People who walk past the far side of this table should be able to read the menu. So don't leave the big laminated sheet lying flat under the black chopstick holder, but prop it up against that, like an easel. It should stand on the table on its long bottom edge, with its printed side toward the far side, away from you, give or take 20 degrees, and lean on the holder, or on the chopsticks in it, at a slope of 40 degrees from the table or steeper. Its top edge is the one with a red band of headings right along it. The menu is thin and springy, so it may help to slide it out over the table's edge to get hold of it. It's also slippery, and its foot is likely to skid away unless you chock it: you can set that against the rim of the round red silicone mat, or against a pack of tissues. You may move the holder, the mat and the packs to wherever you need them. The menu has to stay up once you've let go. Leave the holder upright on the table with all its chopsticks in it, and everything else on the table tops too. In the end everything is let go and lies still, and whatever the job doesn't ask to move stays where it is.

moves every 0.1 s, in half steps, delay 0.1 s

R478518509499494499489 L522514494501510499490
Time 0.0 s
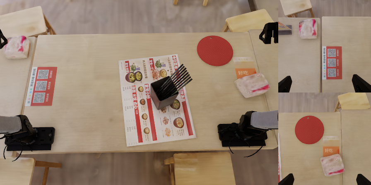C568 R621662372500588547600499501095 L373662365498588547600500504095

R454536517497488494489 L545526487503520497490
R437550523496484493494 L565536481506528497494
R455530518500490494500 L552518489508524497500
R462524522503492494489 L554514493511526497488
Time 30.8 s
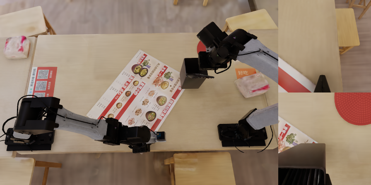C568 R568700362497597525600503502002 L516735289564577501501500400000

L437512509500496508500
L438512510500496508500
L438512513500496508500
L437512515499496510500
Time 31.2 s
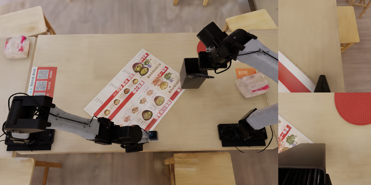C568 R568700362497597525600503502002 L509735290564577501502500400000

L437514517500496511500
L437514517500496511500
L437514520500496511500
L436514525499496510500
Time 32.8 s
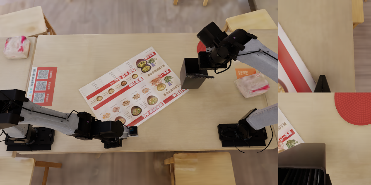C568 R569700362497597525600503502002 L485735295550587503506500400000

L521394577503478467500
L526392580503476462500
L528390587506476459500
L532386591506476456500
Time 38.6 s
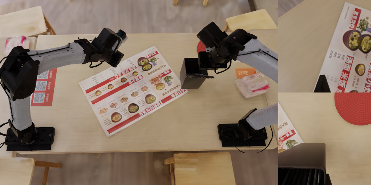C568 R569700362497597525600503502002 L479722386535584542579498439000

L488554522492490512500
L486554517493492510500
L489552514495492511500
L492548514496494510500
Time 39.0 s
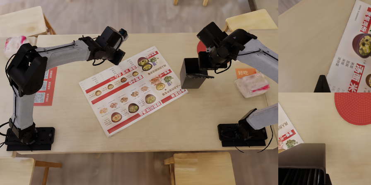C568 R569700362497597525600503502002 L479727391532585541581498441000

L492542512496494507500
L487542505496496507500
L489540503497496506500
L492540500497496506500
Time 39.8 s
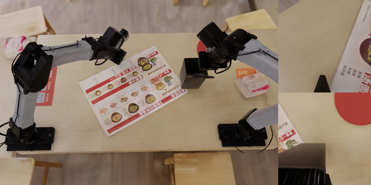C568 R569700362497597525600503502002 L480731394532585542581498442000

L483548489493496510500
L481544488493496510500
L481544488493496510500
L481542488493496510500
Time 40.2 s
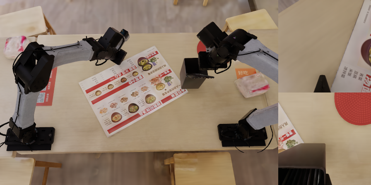C568 R569700362497597525600503502002 L481732394532585542581498442000

L481542488493496510500
L481538488495496509500
L486526489496498507500
L488518492497498506500
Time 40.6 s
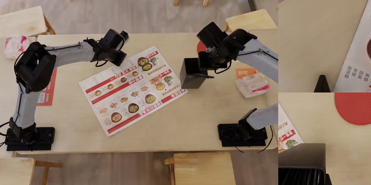C568 R569700362497597525600503502002 L480735394530586542582499443000

L490518490496500507500
L488518489495500506500
L488516489495500506500
L490516488495500506500
L490516490495500506500
L490516490495500506500
L490516490495500506500
L491516489495500506500
L491514492496500504500
L491514492
L491514492
L493514493
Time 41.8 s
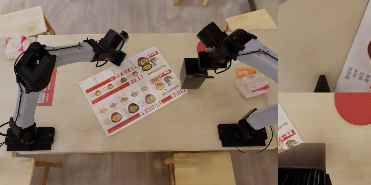C568 R569700362497597525600503502002 L480735394530585542582499443000

L491514492
L493514490
L493514490
L491514492
L491514492
L491514492
L497512486
L501510482
L509510473
L513510466496500504500
L523510453494502503500
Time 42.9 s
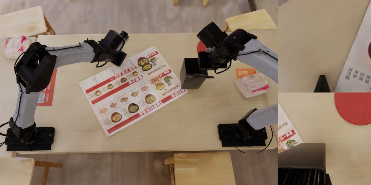C568 R569700362497597525600503502002 L480735394528585545583501445000

L532510440493504502500
L543510428490506499500
L549510419487508499500
L550510415486508498500
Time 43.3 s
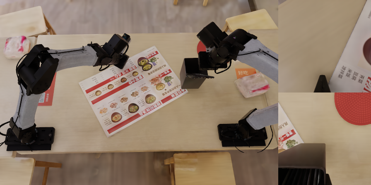C568 R569700362497597525600503502002 L482735390526584548585504447000

L549510417486508498500
L547510418486508498500
L547510418486508498500
L549510419486508498500
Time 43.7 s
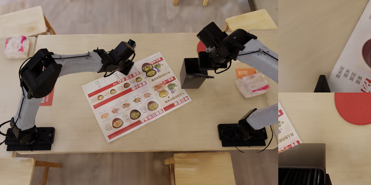C568 R569700362497597525600503502002 L488735383525584548585505447000

L549510419486508498500
L550510421486508498500
L552510422486508495500
L554508422486508495500
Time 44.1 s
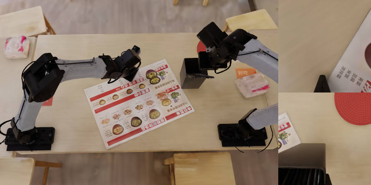C568 R569700362497597525600503502002 L493735375525584548584505447000

L554510425486508495500
L557508425486508495500
L557508425486508495500
L557508425487508493500
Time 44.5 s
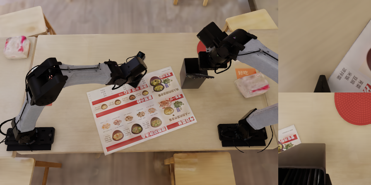C568 R569700362497597525600503502002 L498735367525585547584505447000

L557508425487508493500
L557508425487508493500
L557508425486508495500
L556508423486506495500
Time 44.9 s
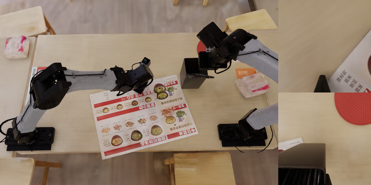C568 R569700362497597525600503502002 L504735360525585547584505446000

L556508423486506495500
L554508422487506493500
L556508423487508493500
L556508423487508493500
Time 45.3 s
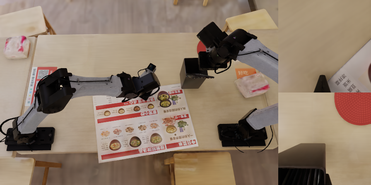C568 R569700362497597525600503502002 L509735353525585547584505447000

L556508423486508495500
L554508422486508495500
L554508422486506495500
L553508421486506495500
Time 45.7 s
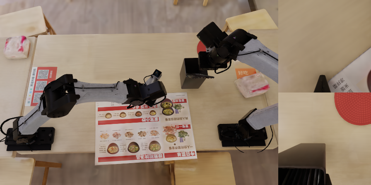C568 R569700362497597525600503502002 L515735346525584547584505446000

L553506421486506495500
L547506426486508495500
L542508435486508495500
L531506455486506495500
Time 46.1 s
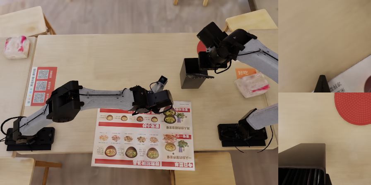C568 R569700362497597525600503502002 L520735338525585547584506446000

L525506471486506495500
L521498484487506493500
L519490488487508493500
L518458487487508493500
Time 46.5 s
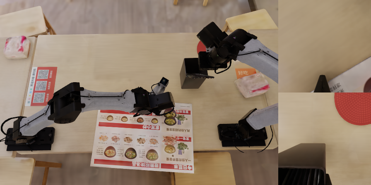C568 R569700362497597525600503502002 L521735338524585547584506446000

L516424480487508493500
L500412462491510489514
L494400451498512482509
L500398456501512476506
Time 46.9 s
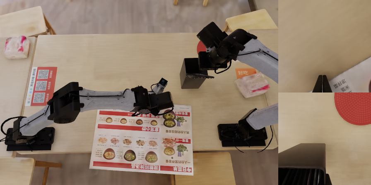C568 R569700362497597525600503502002 L516735335518588543583509445007

L505392442505514469506
L511390436506514462507
L505392439509512459505
L514382442510512454510
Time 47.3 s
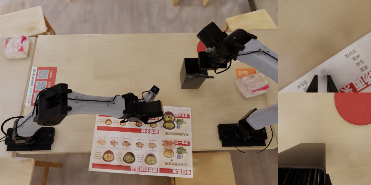C568 R569700362497597525600503502002 L505733325517589541579513440016

L517380444513510452510
L518384449511508453505
L514388444511508453509
L510390443511506453509
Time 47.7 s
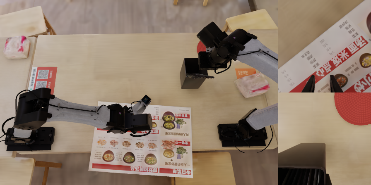C568 R569700362497597525600503502002 L498728316524587544575512435027

L505394445510506454505
L505392442507506455510
L507394443507506455510
L505398445506504456506
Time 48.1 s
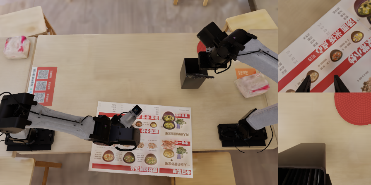C568 R569700362497597525600503502002 L489723305532582547571512431042

L517406461503502459500
L520412467502500460510
L522416471500500462509
L519418471500500465505
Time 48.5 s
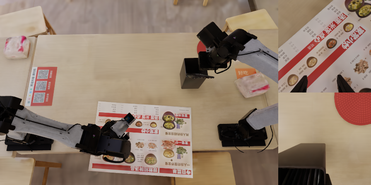C568 R569700362497597525600503502002 L485720300536580548570512429049

L522418468499502463500
L523420472498502465500
L521424478498500468500
L526424478496500466500
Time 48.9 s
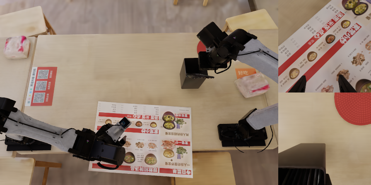C568 R569700362497597525600503502002 L483718296539577550569511428051

L525426477496500469500
L522428477496500469500
L522428480495500470500
L525430485495500470500
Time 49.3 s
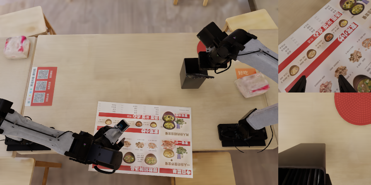C568 R569700362497597525600503502002 L482718294541576550568511428051

L529432489495500470500
L531434491494500472500
L532434489494500472500
L534432488494500472500
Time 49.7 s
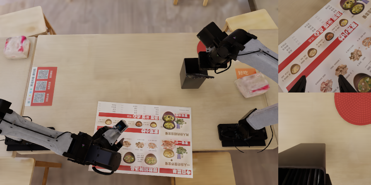C568 R569700362497597525600503502002 L481717294541576551568511428051

L532438489494500472500
L529452489495500479500
L522472491497500486500
L514488494498500493500
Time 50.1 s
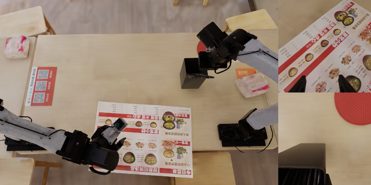C568 R569700362497597525600503502002 L485709293550572549569501428051

L504498498
hold
hold
hold
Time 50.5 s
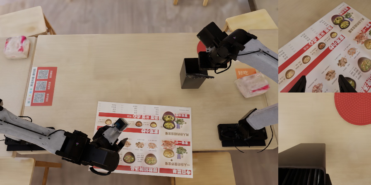C568 R569700362497597525600503502002 L485709293551571549569500428051

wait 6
R470500499 L503504491507510501500
R439502498 L508506483516520501500
R428500501 L512508478518526501500
R414496504 L511512474523530502500
R415494505503506503499 L511512474527530501500
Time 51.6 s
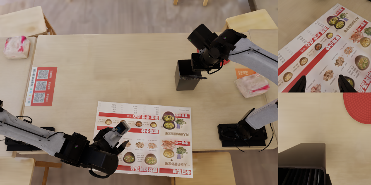C568 R561701361497597523600502504002 L487709290555569548563503423051

R422492506506506503499 L511510477527528501500
R422496504504506501499 L511510474530530501505
R421496502503506500499 L512508476530530501505
R427494505504506501499 L511510477528528502500
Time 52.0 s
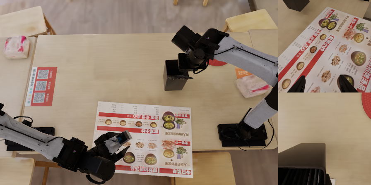C568 R548701361496597523600503504002 L488709286562563547552512415055

R422496504504506501499 L511510474530528501500
R422496501503506500499 L510512471533528500500
R426496502504504498499 L508514474530526501500
R424498502 L509516473533526500500
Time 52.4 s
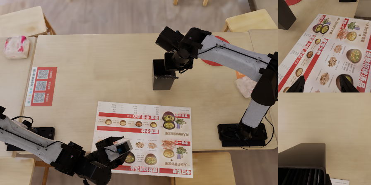C568 R535702362495597523600504503002 L490709282569556546540523411056

R424498499 L510514471535526500500
R432498499503504497499 L509514473533524500500
R428502498503504497499 L510514466535526500505
R429506496503504497499 L510512463540526499505
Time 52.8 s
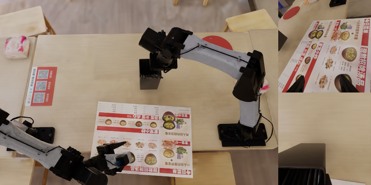C568 R521702362494597523600505503002 L491709278575549545529536411057

R450504497503504497499 L509512470533520500500
R473518497503504497499 L509514464535520500500
R493528496503504494499 L513512463540522499500
R497528500503504494499 L513516452547524500500
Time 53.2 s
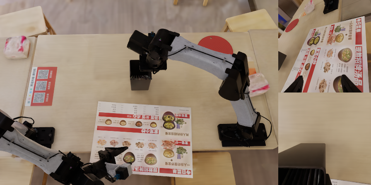C568 R513703362494597523600505503002 L493709273580541544520550416060

R499532499503502494499 L514520444551526501500
R497534500 L518518443554522498500
R497532500 L520516441552520497500
R496522502 L522518441554518496500
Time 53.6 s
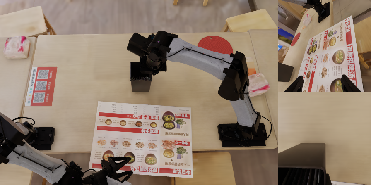C568 R514707361496597522600503502002 L494713264585532542509570429060

R493512502 L525514438552516494500
R493506502506502500529 L527514440551512493500
R496506502506502500529 L524518443552508494500
R497506500504500498519 L520526453551502496500
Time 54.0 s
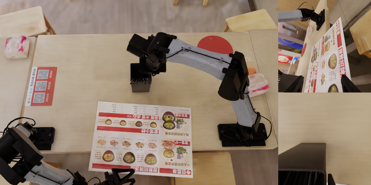C568 R513708362495597523600505501020 L498718255588521542504587450060

R501508499 L516534463552498497500
R505478489503500494500 L509542479551494499500
R509450481 L504548490550490503500
R508448483 L500532497535492500500
